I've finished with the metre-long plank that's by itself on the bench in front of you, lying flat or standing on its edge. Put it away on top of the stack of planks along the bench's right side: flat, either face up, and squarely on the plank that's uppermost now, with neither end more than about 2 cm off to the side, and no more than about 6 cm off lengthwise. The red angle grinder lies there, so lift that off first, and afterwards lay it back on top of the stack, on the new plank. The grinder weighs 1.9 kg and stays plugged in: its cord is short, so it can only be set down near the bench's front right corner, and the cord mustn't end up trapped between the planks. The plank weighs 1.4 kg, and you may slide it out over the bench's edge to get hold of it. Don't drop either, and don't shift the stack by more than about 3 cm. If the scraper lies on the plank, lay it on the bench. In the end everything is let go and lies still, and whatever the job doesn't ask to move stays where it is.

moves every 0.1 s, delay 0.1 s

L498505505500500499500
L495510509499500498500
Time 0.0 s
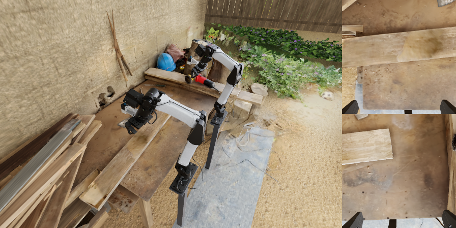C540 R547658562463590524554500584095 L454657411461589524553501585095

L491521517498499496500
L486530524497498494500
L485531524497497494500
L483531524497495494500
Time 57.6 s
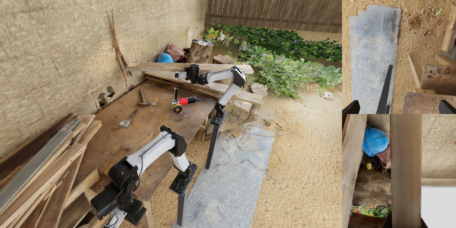C540 R530653581474503596496400502024 L458686314493599489410499544091

R500506529503505504490
R500505531503505504490
R501502534504506506490
R500497531505505508490
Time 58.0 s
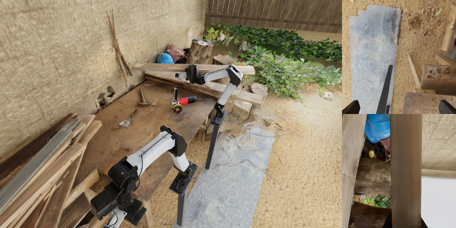C540 R534660591486506599492400505024 L458686314493599489410499544091

R500495533507506509490
R501493534508506510490
R499489532509506512490
R500489534510506513490
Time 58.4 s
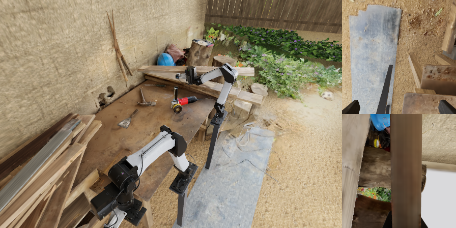C540 R538669602496509600488401509024 L458686314493599489410499544091

R501489535510507513490
R501488533511506513490
R501493532511506513490
R500499530512506513490
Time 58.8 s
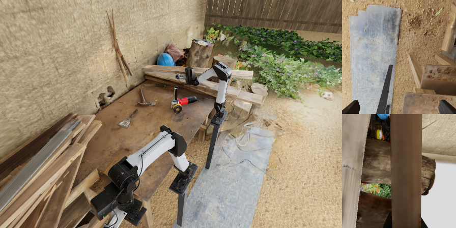C540 R541675612506509599489401510024 L458686314493599489410499544091

R498498525511504513490
R495499520511503512490
R495497516511502511490
R493495514511501511490
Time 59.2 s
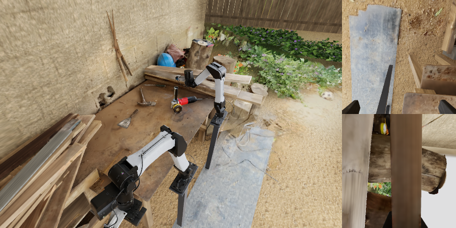C540 R542684620512508599491401510024 L458686314493599489410499544091

R494489511511501511490
R493487508511500511490
R494485507511500511490
R494485506511500511490
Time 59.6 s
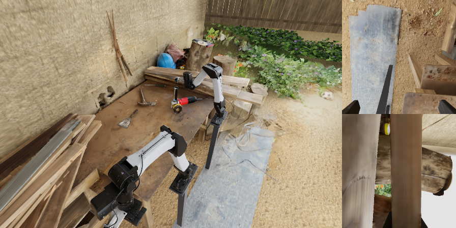C540 R541689622513508599492401509024 L458686314493599489410499544091

R495486505510500510490
R496488504510500509490
R496487504509500509490
R496488504509500508490
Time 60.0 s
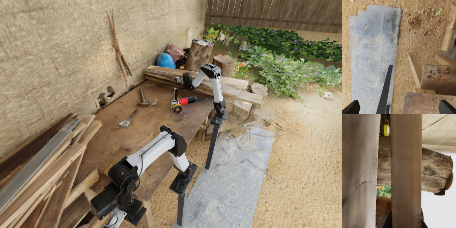C540 R540691623514506599494400507024 L458686314493599489410499544091

R495488503508499508490
R495487503508499508490
R495485502508499508490
R495484502508498508490
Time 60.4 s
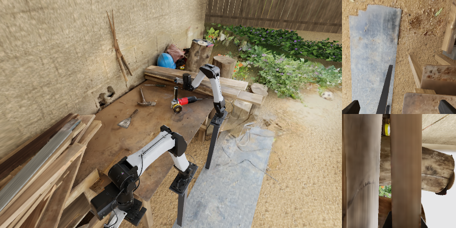C540 R540692624514506599494400507024 L458686314493599489410499544091

R496484502508499508490
R496484502508499508490
R496484502508498507490
R497484502508499507490
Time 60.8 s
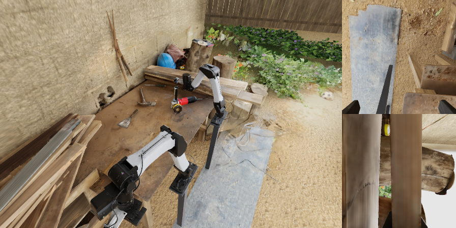C540 R540692624514505599495400506024 L458686314493599489410499544091

R497484501507498507490
R497484501507498506490
R498484501507498506490
R497484500507498506490
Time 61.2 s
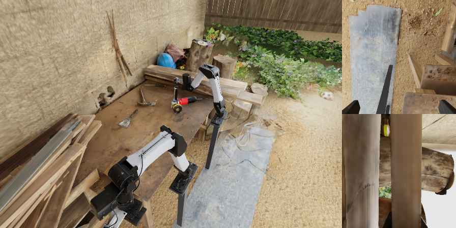C540 R540692624514505599495400505024 L458686314493599489410499544091

R498484500507499507490
R498484500507499507490
R499485500507500508490
R500484500507500508490
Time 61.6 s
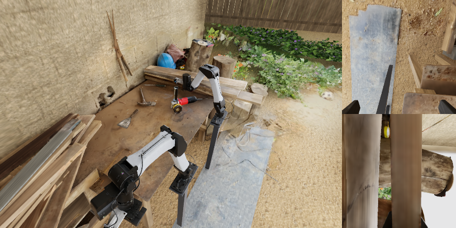C540 R539692624513505599494400506024 L458686314493599489410499544091

R500484500507500508490
R501483500507500508490
R500483500507500508490
R500486500507500508490
R499490500507500508490
R498498501506500507490
R496506501506500506490
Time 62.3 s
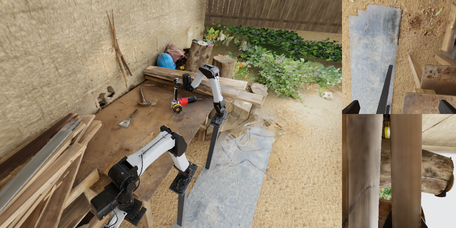C540 R539693624513505599494400506024 L458686314493599489410499544091

R496511501506500506490
R497511501506500506490
R499506499505500505490
R500506498504500504490
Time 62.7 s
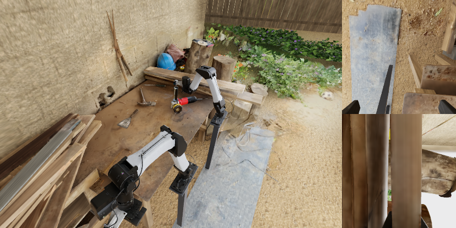C540 R538699625513503599496400504024 L458686314493599489410499544091

R501506498504500503490
R501507498503500502490
R501508498503500502490
R501507497
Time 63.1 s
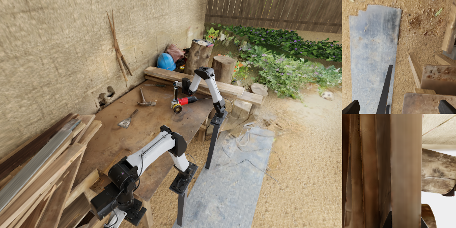C540 R537702625513502599498400503024 L458686314493599489410499544091

R501508497
R501508497
R502506497
R502506497
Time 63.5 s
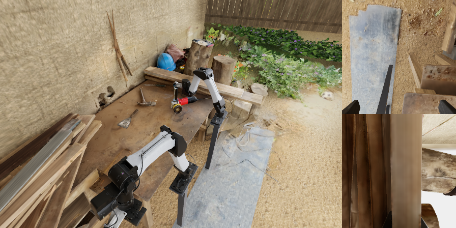C540 R537704626513501599499400502024 L458686314493599489410499544091

R502508497
R502507497
R502507497
R502507496
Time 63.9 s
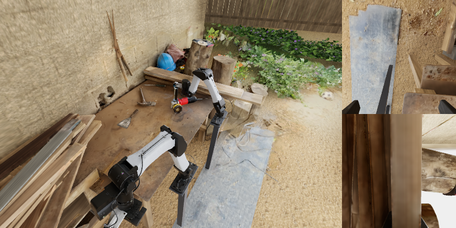C540 R537705626513501599499400501024 L458686314493599489410499544091

R502507496
R502506496
R502506496
R502506496
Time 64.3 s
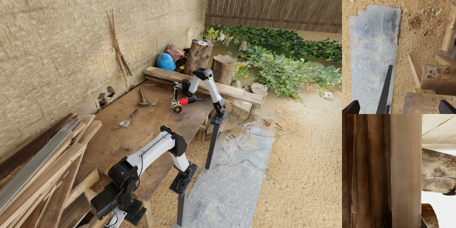C540 R537705626513500599499400501024 L458686314493599489410499544091

R502506496
R502506496
R502506497
R499494497503499503490
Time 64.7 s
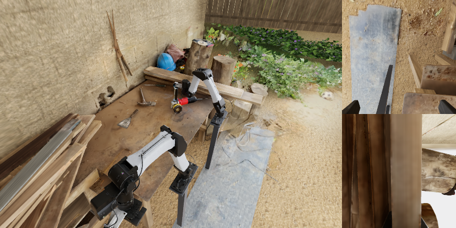C540 R537705626513500599499400500024 L458686314493599489410499544091

R497483498506498506490
R498498497502498502490
R500513496497498497490
R501520496495498495490
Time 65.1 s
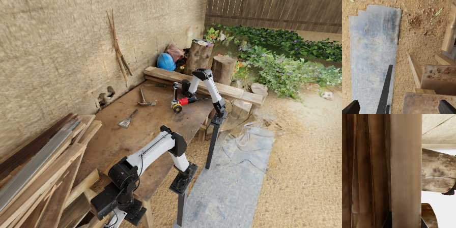C540 R537705625513499599498400499024 L458686314493599489410499544091

R504534494490498491536
R507549493486499486536
R508557492483499484529
R507572494477498478513
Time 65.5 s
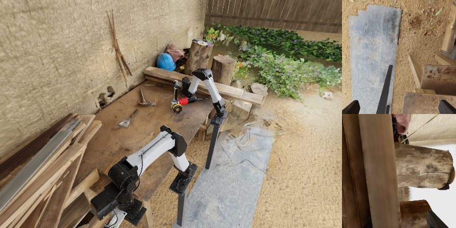C540 R537700625514494599504400493058 L458686314493599489410499544091

R507572494477498478513
R507574494476498477507
R506577495475498475500
R506578495475498475500
